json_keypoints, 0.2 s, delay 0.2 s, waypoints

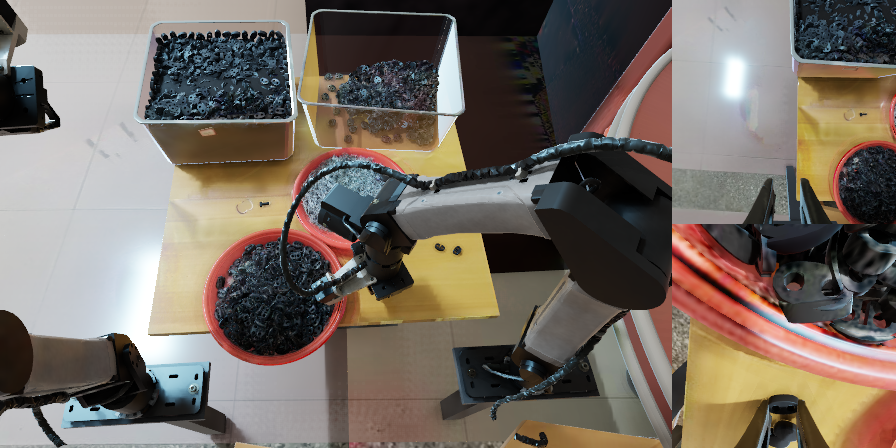R 158 -83 13, 0 0 -100, 94 35 0, 20. L 277 347 314, 48 -1 -88, 2 -100 2, 20. Camera -121 5 714, 50 -3 -87, -6 -100 0
{"right": {"points": [157.8, -83.1, 133.0, 139.4, -90.4, 13.0, 176.5, -76.4, 13.0]}, "left": {"points": [220.1, 347.6, 419.6, 277.8, 326.9, 314.5, 276.8, 366.8, 313.7]}}

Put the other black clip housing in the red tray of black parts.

{"right": {"points": [158.4, -81.6, 160.6, 144.3, -87.0, 40.5, 174.6, -75.5, 40.8]}, "left": {"points": [219.3, 347.7, 419.0, 277.6, 326.7, 314.3, 276.8, 367.2, 313.5]}}
